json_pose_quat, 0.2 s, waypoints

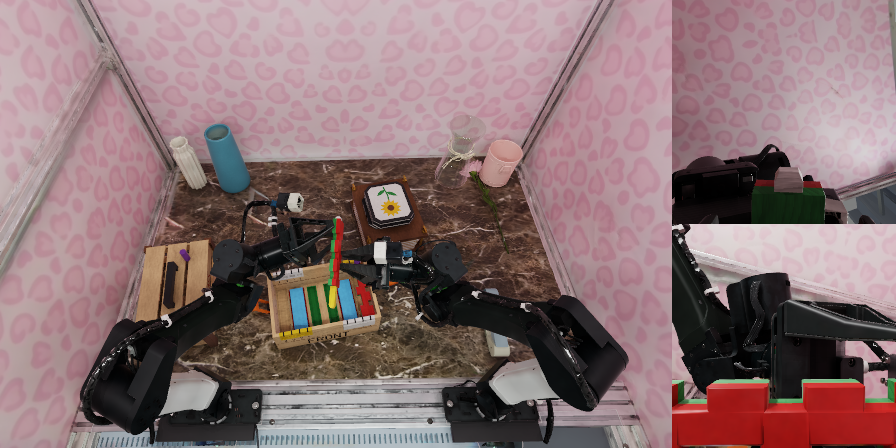R 205 20 304, 3 97 22, 97 -9 24, 18. L 251 36 333, 21 -94 27, -21 23 95, 63. Camera -136 20 940, 55 1 -83, -1 -100 -2
{"right": {"position": [0.205, 0.020, 0.304], "rotation": [0.468, -0.389, -0.487, -0.626], "gripper": 0.018}, "left": {"position": [0.251, 0.036, 0.333], "rotation": [0.784, 0.603, 0.018, 0.149], "gripper": 0.063}}

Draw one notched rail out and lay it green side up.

{"right": {"rotation": [0.470, -0.387, -0.485, -0.628], "gripper": 0.000}, "left": {"position": [0.252, 0.035, 0.334], "rotation": [0.781, 0.605, 0.014, 0.153], "gripper": 0.064}}
